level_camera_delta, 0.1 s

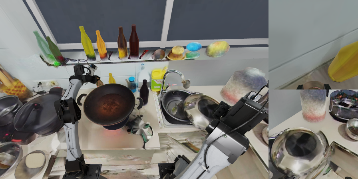R 403 413 252, 69 43 58, 64 -1 -77, 69. L -330 620 740, 42 55 72, 88 -4 -48, 25. Camera 812, -2 72 69, 100 3 0

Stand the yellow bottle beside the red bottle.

R500500500500500500501 L508446492507499500487
